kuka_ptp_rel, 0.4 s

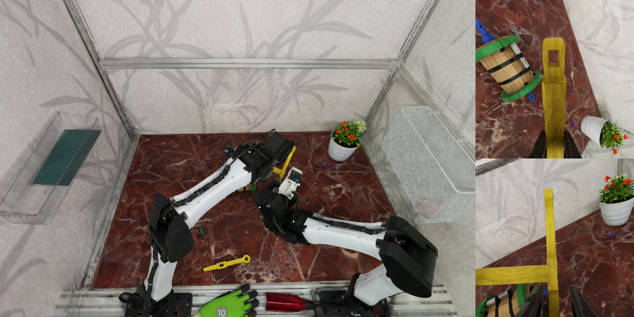R joints 54 89 50 8 66 48, 337 -95 200, 95 -25 -20, -30 -90 -32, 27. L joints -49 114 115 -58 -31 -106, 385 -8 238, 69 -1 -73, 66 -40 63, 16. Camera -124 66 885, 63 -1 -78, -1 -100 1

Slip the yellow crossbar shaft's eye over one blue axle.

R: PTP_REL {A1 0.04, A2 -0.13, A3 -0.27, A4 0.34, A5 -0.22, A6 -0.18}
R: GRIP(0.0)
L: PTP_REL {A1 0.08, A2 -0.08, A3 -0.08, A4 0.00, A5 0.18, A6 0.07}
L: GRIP(0.0)
